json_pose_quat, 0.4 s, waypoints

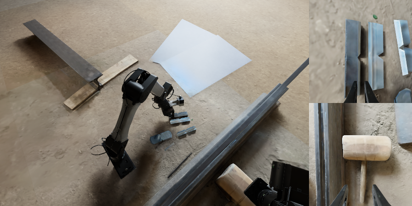R 308 -148 325, 39 1 -92, 6 -100 1, 39. L 405 358 21, 29 -43 -85, -41 -86 30, 13. Camera 12 16 902, 34 46 -82, 81 -59 0
{"right": {"position": [0.308, -0.148, 0.325], "rotation": [0.000, -0.979, -0.029, -0.200], "gripper": 0.039}, "left": {"position": [0.405, 0.358, 0.021], "rotation": [0.193, 0.947, -0.176, 0.189], "gripper": 0.013}}

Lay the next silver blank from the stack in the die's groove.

{"right": {"rotation": [0.000, -0.979, -0.028, -0.200], "gripper": 0.040}, "left": {"position": [0.310, 0.340, 0.069], "rotation": [0.113, 0.960, -0.150, 0.206], "gripper": 0.012}}
